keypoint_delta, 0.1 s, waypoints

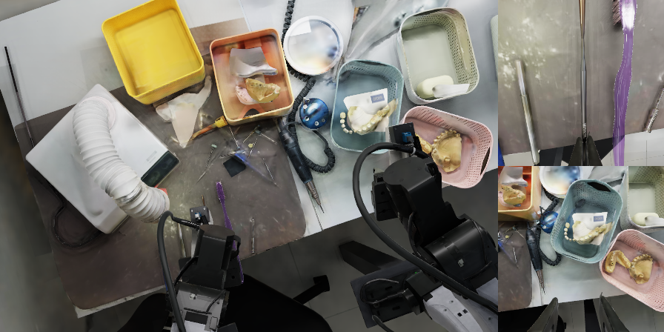R 225 962 44, -10 87 49, 98 0 20, 36. L -67 1128 -111, 3 98 20, 98 -6 18, 3. Camera 1163, 0 100 5, 100 0 0

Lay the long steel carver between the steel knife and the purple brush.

R502501499493499500502500502 L497511499477504482487500482
